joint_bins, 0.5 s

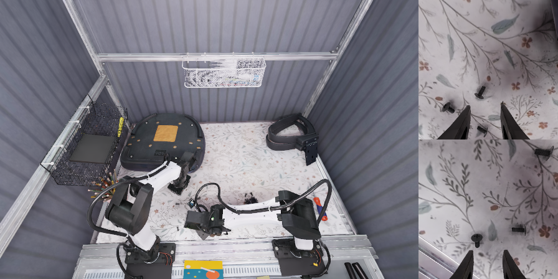R joints 81 111 74 -40 13 40, 96 84 31, 25 19 -95, 64 -77 1, 33. L joints -26 95 59 -53 -9 -86, 262 205 41, 9 14 -99, 86 -50 1, 33. Camera -126 63 881, 64 -1 -77, -3 -100 -1

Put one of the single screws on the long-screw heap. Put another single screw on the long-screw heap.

129 131 131 128 128 127 95 128 128 128 128 128 128 94
